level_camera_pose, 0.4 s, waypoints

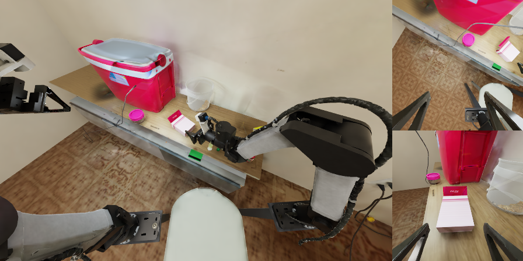R -1 441 341, -73 21 65, 67 0 74, 92. L -392 211 216, -2 88 47, 100 -1 6, 93. Camera 511, 2 81 58, 100 -3 0
R500610335427521565567500574092 L402553304498588547600499506093

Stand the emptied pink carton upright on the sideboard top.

R510607320455533583588501547093 L422561283494593535596496527093
